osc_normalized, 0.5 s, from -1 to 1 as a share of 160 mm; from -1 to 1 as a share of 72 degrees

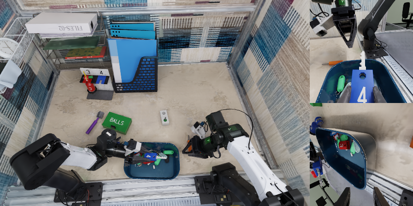R 110 -173 115, 0 66 -75, -11 -75 -66, 35. L 102 -4 120, -21 -97 -14, -98 22 -1, 30. Camera -148 -19 889, 56 -3 -83, -6 -100 0

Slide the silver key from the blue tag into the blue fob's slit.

[-0.034, 0.338, 0.039, 0.298, 0.044, 0.059, 0.23, 0.000, 0.003, -0.001, 0.000, 0.000, 0.000, 1.00]
